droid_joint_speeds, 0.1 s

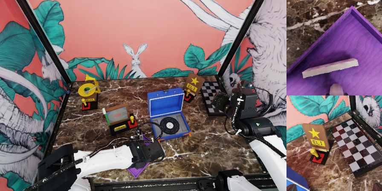R joints 6 53 57 -34 20 28, 308 -330 289, 83 -27 -48, -42 -88 -23, 77. L joints -69 87 51 -43 -26 -66, 168 67 64, 46 0 -89, -1 -100 -1, 16. Camera -86 54 827, 63 -3 -78, -6 -100 -1

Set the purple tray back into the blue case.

[0.00, 0.00, 0.00, 0.00, 0.00, 0.00, 0.19, 0.10, 0.07, 0.37, -0.26, 0.05, 0.35, 1.00]
